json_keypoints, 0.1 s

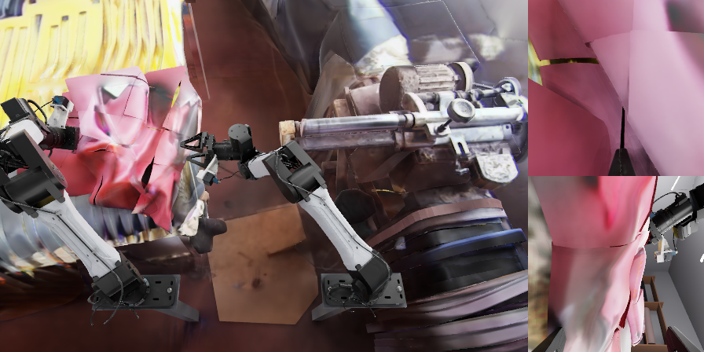R 416 202 13, 2 100 -5, 3 5 100, 79. L 455 545 41, 57 -3 -82, -12 -99 -4, 0. Camera -123 -27 887, 46 -1 -89, -1 -100 1
{"right": {"points": [413.3, 81.8, 18.1, 415.0, 199.4, -36.6, 417.6, 203.8, 61.8]}, "left": {"points": [386.4, 548.6, 139.6, 453.5, 534.8, 40.5, 455.9, 554.6, 41.4]}}

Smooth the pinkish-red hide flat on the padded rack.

{"right": {"points": [402.1, 106.9, 29.2, 405.5, 224.3, -26.2, 407.5, 229.0, 73.2]}, "left": {"points": [386.4, 548.6, 139.5, 453.4, 534.6, 40.5, 455.8, 554.5, 41.3]}}
